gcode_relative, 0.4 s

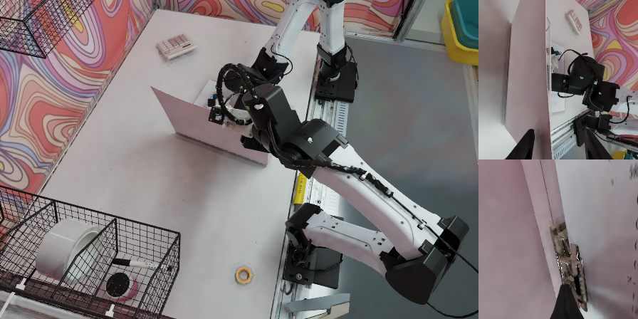R 267 46 23, 27 69 -67, -26 -61 -75, 0. L 185 123 247, 44 -67 -59, -12 -70 71, 49. Camera 101 560 810, 13 -49 -86, -97 -25 0

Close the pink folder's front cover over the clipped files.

T1 G91 G1 X4.2 Y-12.3 Z49.3 A2.7 B-1.8 C-0.2 S0.0
T2 G91 G1 X0.2 Y-0.8 Z1.7 A-0.2 B-0.4 C-0.2 S50.1
